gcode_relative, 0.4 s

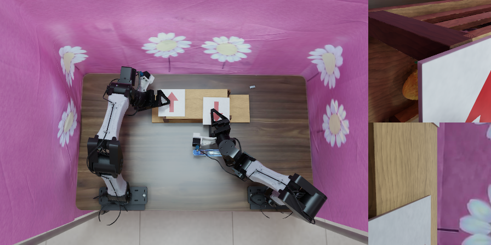R 305 -56 138, 89 34 -29, 32 0 95, 95. L 369 156 111, -2 -67 -74, 0 -74 67, 95. Camera 82 57 1314, 17 0 -99, 0 -100 0

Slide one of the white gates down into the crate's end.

T1 G91 G1 X-0.2 Y0.0 Z-0.6 A-0.6 B0.1 C0.0 S32.9
T2 G91 G1 X1.2 Y-3.3 Z8.8 A-10.9 B0.7 C0.0 S94.6
